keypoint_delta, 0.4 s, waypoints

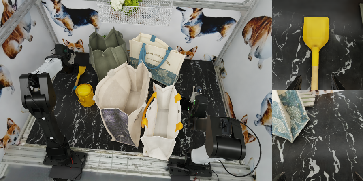R 321 815 512, 6 47 88, 99 11 -12, 94. L -367 788 680, 1 87 50, 100 0 -2, 41. Camera 884, 2 82 57, 100 -2 0

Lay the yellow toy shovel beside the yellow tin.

R500500500 L496577511498498503507498504
